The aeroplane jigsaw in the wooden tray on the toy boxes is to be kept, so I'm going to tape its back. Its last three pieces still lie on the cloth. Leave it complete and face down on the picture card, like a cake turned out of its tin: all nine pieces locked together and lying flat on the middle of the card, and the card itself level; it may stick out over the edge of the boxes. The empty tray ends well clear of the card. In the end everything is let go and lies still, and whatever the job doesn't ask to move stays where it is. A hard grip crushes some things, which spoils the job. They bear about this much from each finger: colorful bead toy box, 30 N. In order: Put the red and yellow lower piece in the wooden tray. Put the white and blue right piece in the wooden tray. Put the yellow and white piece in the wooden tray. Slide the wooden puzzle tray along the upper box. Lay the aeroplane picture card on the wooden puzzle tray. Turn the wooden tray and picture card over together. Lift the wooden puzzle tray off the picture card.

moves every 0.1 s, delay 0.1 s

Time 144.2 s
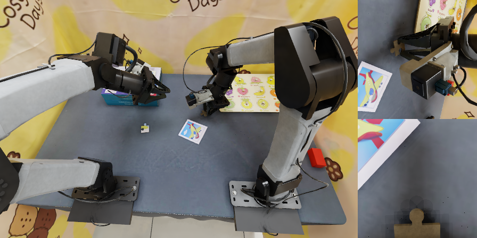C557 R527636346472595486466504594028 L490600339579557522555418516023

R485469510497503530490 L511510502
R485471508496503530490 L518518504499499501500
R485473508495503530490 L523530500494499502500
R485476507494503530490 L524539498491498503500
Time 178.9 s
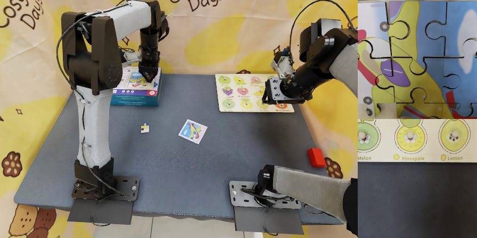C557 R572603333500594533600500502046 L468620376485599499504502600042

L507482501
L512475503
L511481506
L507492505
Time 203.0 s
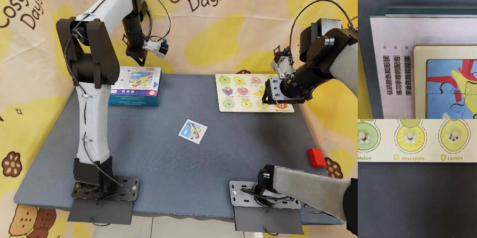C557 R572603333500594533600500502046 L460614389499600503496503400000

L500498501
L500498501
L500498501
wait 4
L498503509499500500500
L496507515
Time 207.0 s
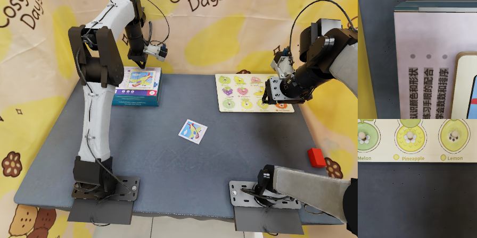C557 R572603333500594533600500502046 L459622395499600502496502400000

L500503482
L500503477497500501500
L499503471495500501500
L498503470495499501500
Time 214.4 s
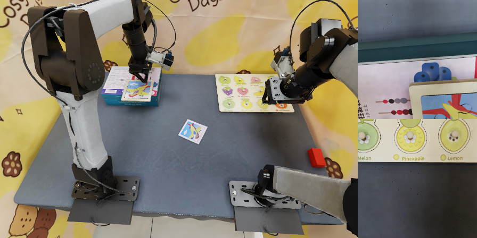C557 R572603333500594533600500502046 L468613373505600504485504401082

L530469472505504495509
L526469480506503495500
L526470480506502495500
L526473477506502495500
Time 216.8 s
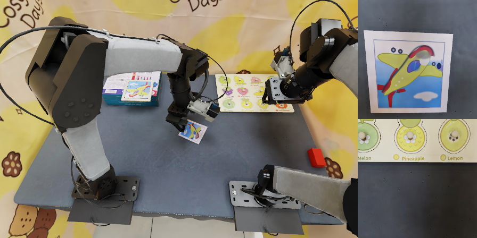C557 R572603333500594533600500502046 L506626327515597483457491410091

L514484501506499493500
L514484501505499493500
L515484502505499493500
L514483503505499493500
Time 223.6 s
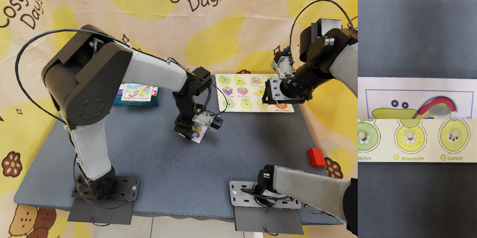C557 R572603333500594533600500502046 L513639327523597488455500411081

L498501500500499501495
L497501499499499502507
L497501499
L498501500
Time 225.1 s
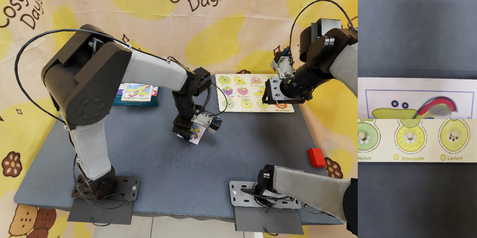C557 R572603333500594533600500502046 L509638323517597483456492411081

L501437524508493492500
L499428536511491489500
L488432542511490489500
L481439544511490490500
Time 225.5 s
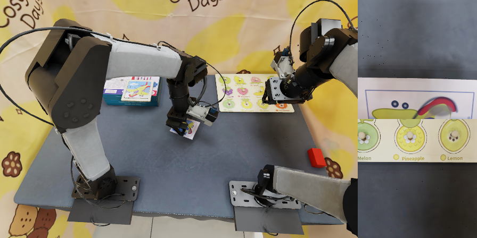C557 R572603333500594533600500502046 L503625327515597483465489407081

L478450542511492490500
L478456540511495491500
L483460534511498491500
L482463535512499491500
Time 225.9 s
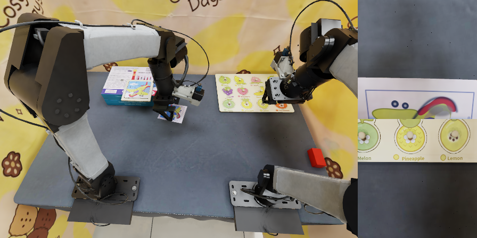C557 R572603333500594533600500502046 L492618336517597484478488403081

L480465536512499492500
L481467534512499492500
L480469536512499492500
L477473536511498493500
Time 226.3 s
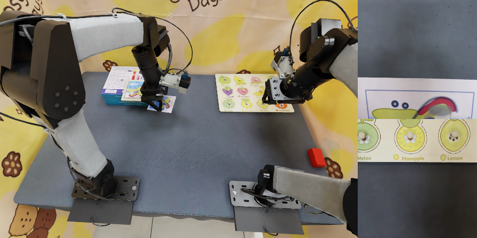C557 R572603333500594533600500502046 L482615343519597487484490402081

L478476535510498494500
L477481534509498494500
L476485535509499495500
L478485534509499495500
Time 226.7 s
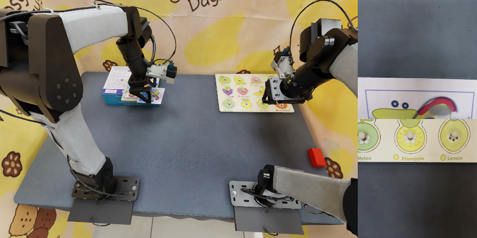C557 R572603333500594533600500502046 L471613351521597489492490401081

L481486532510499495500
L485487528510500495500
L487488527510500496500
L490487526510501496500
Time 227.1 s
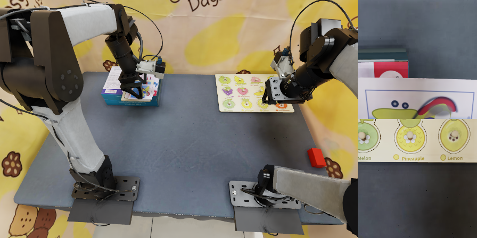C557 R572603333500594533600500502046 L464615355522597489497490401081

L493486525510501496500
L497484522511502496500
L499486520511502496500
L500487519510503496500
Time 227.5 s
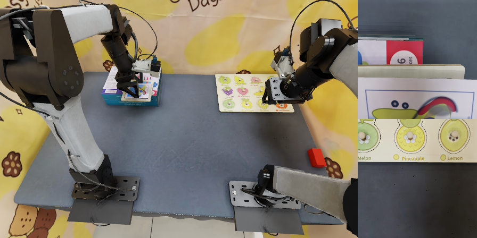C557 R572603333500594533600500502046 L461616357522597489498490401081

L499489519510503496500
L498491520510503496500
L499491521510502496500
L500490519510502496500
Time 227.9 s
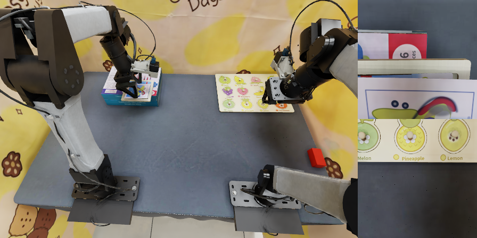C557 R572603333500594533600500502046 L459617358522597489498489401081

L501489518510502496500
L502487517510503496500
L503486516510503496500
L503486515510503496500
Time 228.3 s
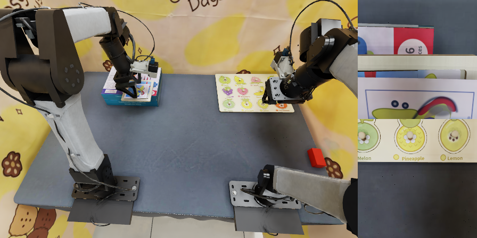C557 R572603333500594533600500502046 L459618359522597489498490401081

L503486515510502496500
L503486515510502496500
L503486511508502497500
L503487509506502498500
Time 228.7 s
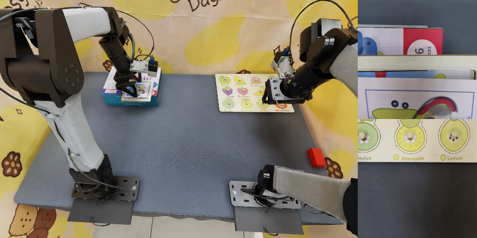C557 R572603333500594533600500502046 L459618361524597492497493400081

L502487507506501499500
L501489505504500499500
L501493502
L500496501
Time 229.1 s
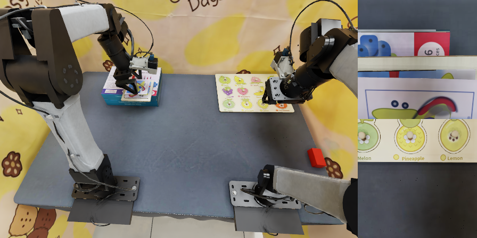C557 R572603333500594533600500502046 L460615363526597497495498400081

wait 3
L499503500
L498506499
L497508499
L497510498
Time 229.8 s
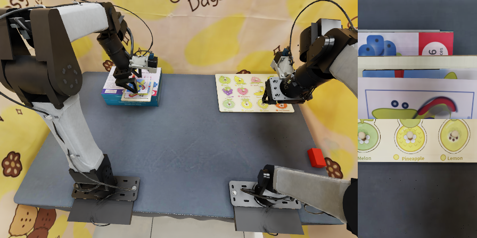C557 R572603333500594533600500502046 L459615364526597498496499400081

L497512495
L497515493
L497514492497500501500
L498512492497500501500
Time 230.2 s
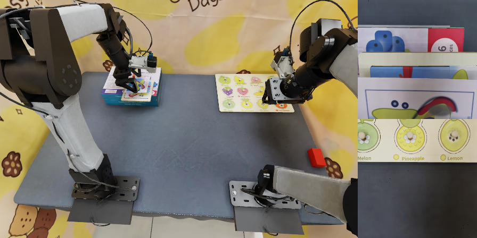C557 R572603333500594533600500502046 L459616365526597500496501400081

L499510492497501500500
L499510492497501500500
L499509492497501501500
L499509492497500501500
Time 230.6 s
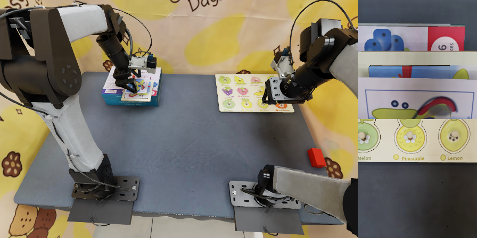C557 R572603333500594533600500502046 L459617364526597499496500400081

L499507493
L500505496
L500502498
hold
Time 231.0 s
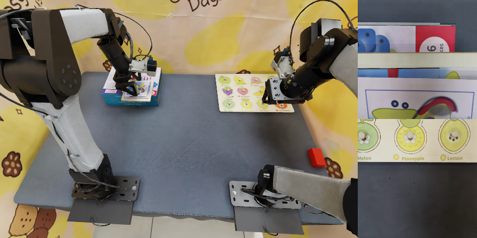C557 R572603333500594533600500502046 L459619363526597497496498400081

hold
L500500500500500500514
L500501500500500500512
L500501500500500500507
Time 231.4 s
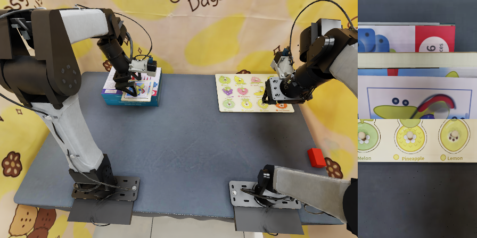C557 R572603333500594533600500502046 L459619363526597497496498400091

hold
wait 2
R486500501503504505494 L500496500
R471500501507507510494 L500492500
R459501500510511514500 L500487500
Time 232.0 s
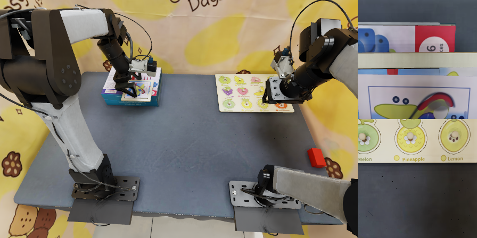C557 R569603334499593537600501500041 L459619362526597497496498400091

R453502498510513518500 L500482502
R463504497506512516500 L500481505
R464506497505514517500 L500476508503493499500
R460507499506514518500 L499473506502486498500
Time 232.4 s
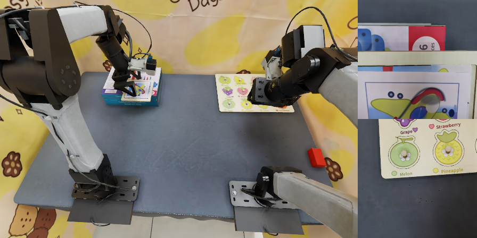C557 R557602335490587548599515493041 L458616361526597496496497400091

R467506498504512515500 L499475506502485498500
R468506497504514516500 L498473506502481497500
R465507499505515516500 L497473505501478496500
R472507498504514513500 L498476504500480496500
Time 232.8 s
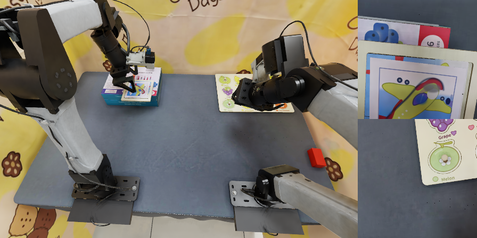C557 R542603335479579558594533489041 L458610361526597501511498401091

R473508498504516514500 L497474504500478495500
R471509501506517514500 L497473503500477494500
R476509499504515512500 L496476503500480494500
R478510500504517512500 L495474502500479493500
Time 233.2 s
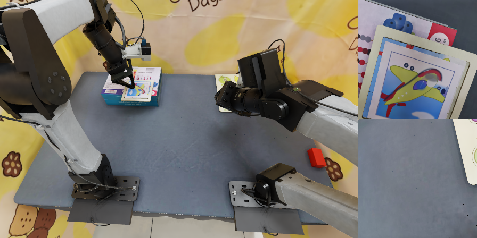C557 R530604335473571565586548483041 L456604361528596506530497405091

R474509503506517514500 L494474501500478493500
R479510502504515511500 L495477501500481493500
R480513501504516511500 L494476500500480493500
R475513503506517512500 L492476499499478492500
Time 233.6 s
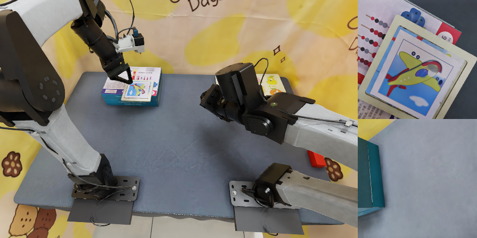C557 R519604336471561573576561480041 L453599360530595511547495412091

R480511502505515510500 L493479500500481493500
R482514503505517510500 L492479499500480492500
R478511504507517512500 L490479496499479491500
R483512502505515509500 L491483496498482492500
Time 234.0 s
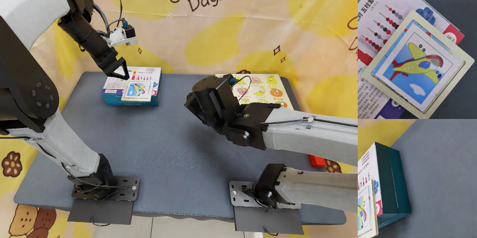C557 R507605338470550581564574478041 L450594359532593518563493423091

R484514502506515509500 L491485495497481491500
R478511505509516512500 L490486494496480490500
R482512503506514509500 L491488495497482491500
R482513503506515509500 L490487494497481490500
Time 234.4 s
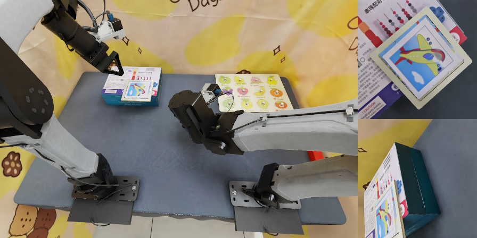C557 R497610338474542587553581477041 L445589357534591522576488436091

R474503506510515514500 L489488492496480489500
R475500505509513512500 L491492492496483490500
R475501505509514512500 L491493492496483489500
R470498507511515515500 L489493491495481488500
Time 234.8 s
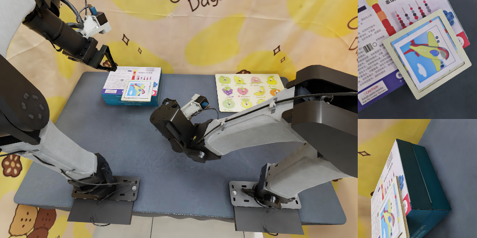C557 R489613339479531593540589479041 L441586355536589528584482449091

R474500506509512512500 L490494492495484489500
R475504505509513511500 L490494492495483489500
R471503505510514513500 L489493491495482487500
R473504503509512511500 L491494492496484489500
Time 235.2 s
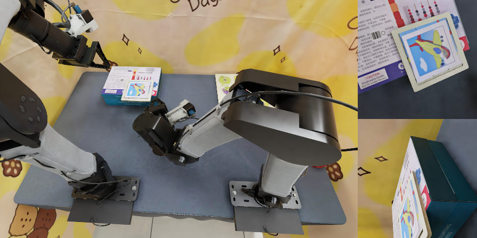C557 R477614341485519597523596485041 L436584352538587532590473466091

R476506502508512510500 L491494492496484488500
R477505504508512511500 L492494492496485488500
R475507503508511511500 L490495492496484488500
R486507501505508506500 L496497496497489490500
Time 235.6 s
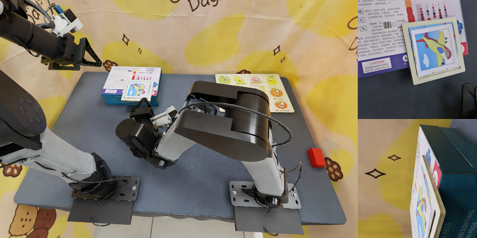C557 R467616343493508599508599492041 L431582350539584537592465481091

R489507500504507502500 L497495495497491490500
R489505501504506502500 L496493495496491490500
R486506501503505501500 L493492496497491491500
R488508499502504499500 L493490499499492493500
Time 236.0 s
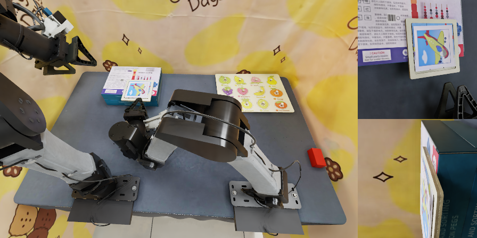C557 R463617344498504600502600496041 L429581347542583537590458491091

R489506499502503500500 L494489501500493494500
R492505498 L496490503501495495500
R493506499501502498500 L497491504501497496500
R493506500 L499492505501498497500
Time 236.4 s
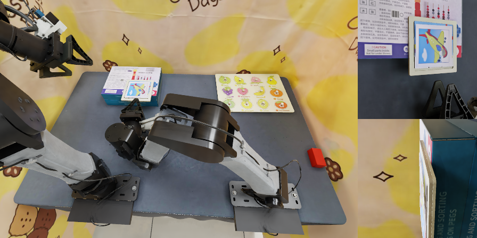C557 R461618344500503600500600497041 L428580346543582538589455496091

R491507501 L499492505501498498500
R491507501 L499493505501498498500
R494506500 L499493505
R496505499 L499496504
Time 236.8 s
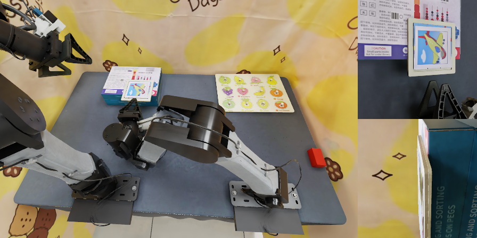C557 R459619345501502600499600498041 L428579346543581540589455496091

R497505499 L499499503
R498505499 L499501502
R498505499499500497500 L499502501
R498505499499500497500
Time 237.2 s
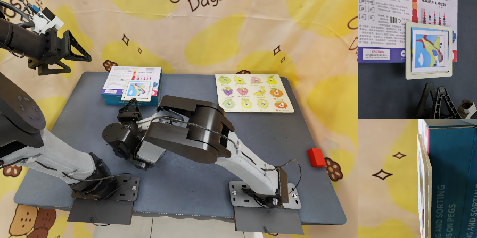C557 R459619345501502600500600498041 L428578347544581540588454497091

R498504499
R498502499
R499502499
R499502499
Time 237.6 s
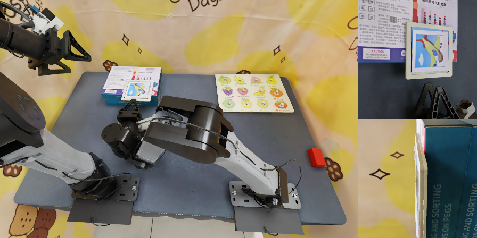C557 R459620345501503600502600497041 L428578347544581540588453497091

hold
hold
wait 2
R499500507501500500500
R499500512
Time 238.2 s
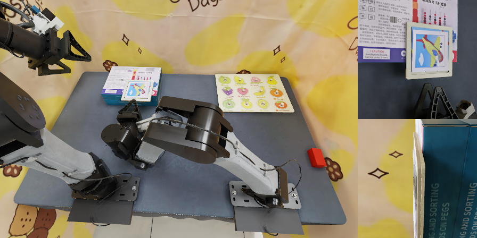C557 R458620345501503600502600497041 L428578347544581540588453497091

R499500516
R499499513
R500498514502500500500
R500498514
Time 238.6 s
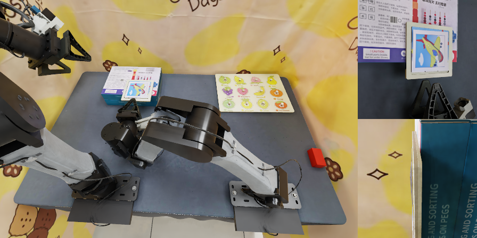C557 R458620347502502600500600498041 L428578347544581540588453497091

R499500514
R499499515
R499498515
R499498513
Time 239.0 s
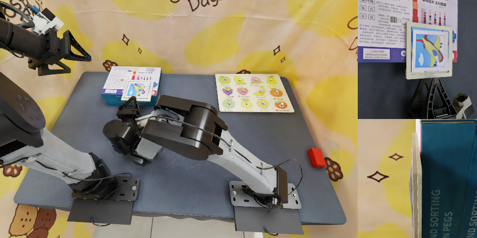C557 R457621350503501600501600499041 L428578347544581540588453497091

R499499510
R499499508
R500500506
R500500506
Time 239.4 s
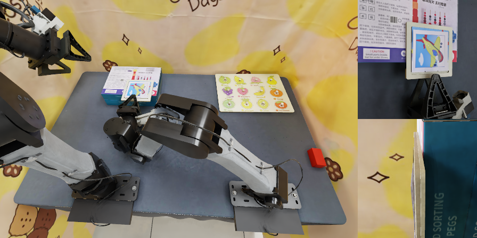C557 R457621351503501600501600499041 L428578347544581540588453497091

R501500506
R501500506
R500500505
R500500503
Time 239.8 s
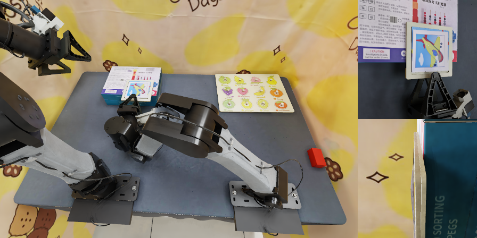C557 R457621352502501600502600499041 L428578347544581540588453497091

hold
hold
hold
hold
